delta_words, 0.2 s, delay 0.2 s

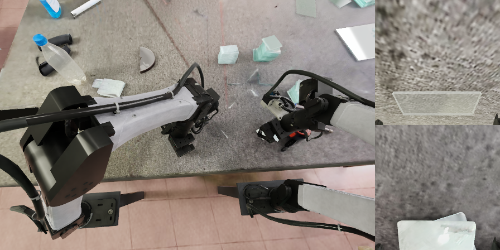R 318 546 194, -10 98 17, 87 0 50, 92. L -36 545 143, -24 96 -15, 51 0 -86, 92. Camera 574, 3 94 35, 100 -3 0

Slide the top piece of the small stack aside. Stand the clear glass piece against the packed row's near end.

R left 1 down 18 near 7 tipnear 1 cw 1 L left 8 down 23 near 6 tipnear 1 ccw 1 tipleft 2
